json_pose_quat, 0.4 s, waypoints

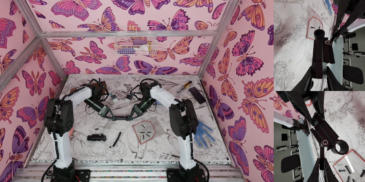R 281 -16 134, -42 69 -59, 54 -33 -78, 9. L 294 94 114, -39 -76 -51, -55 -25 80, 30. Camera -116 -51 884, 62 0 -78, 0 -100 -1
{"right": {"position": [0.281, -0.016, 0.134], "rotation": [0.450, -0.814, -0.363, 0.060], "gripper": 0.009}, "left": {"position": [0.294, 0.094, 0.114], "rotation": [0.492, 0.791, -0.363, -0.023], "gripper": 0.030}}

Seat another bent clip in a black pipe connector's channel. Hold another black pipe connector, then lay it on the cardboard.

{"right": {"position": [0.286, -0.014, 0.127], "rotation": [0.448, -0.815, -0.362, 0.064], "gripper": 0.000}, "left": {"gripper": 0.000}}
